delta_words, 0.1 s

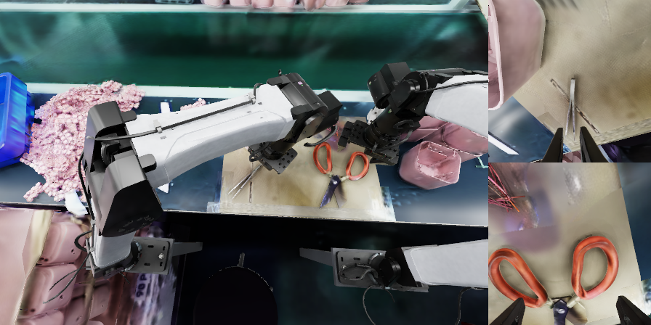R 290 503 220, 0 100 -2, 89 -1 -45, 86. L 34 477 196, -16 98 11, 73 19 -65, 18. Camera 565, -3 93 37, 100 3 0

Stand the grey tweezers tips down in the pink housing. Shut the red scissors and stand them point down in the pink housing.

R left 8 down 3 near 2 ccw 3 close 1 L left 2 down 14 away 2 cw 1 close 1
